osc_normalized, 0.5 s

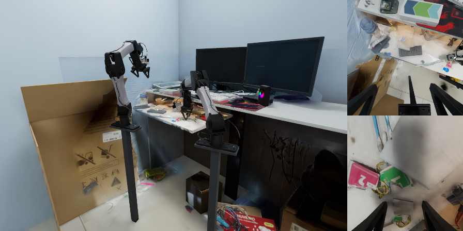R 356 20 15, 2 1 -100, 99 14 2, 63. L 282 354 317, 48 2 -88, -2 -100 -3, 92. Camera -828 -527 450, 83 46 -31, 48 -88 -2

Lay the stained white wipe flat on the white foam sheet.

[0.000, 0.003, 0.051, 0.000, 0.000, 0.000, -0.38, 0.000, 0.000, 0.000, 0.000, 0.000, 0.000, -1.00]
